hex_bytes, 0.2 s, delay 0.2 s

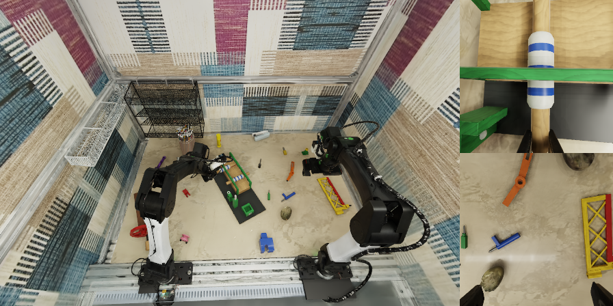R 362 700 449, 0 98 20, 100 0 3, 94. L -85 843 542, 40 86 33, 49 11 -87, 14. Camera 889, 0 78 63, 100 0 0

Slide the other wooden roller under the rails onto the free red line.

80080080080080080000085080982D800800800FFF
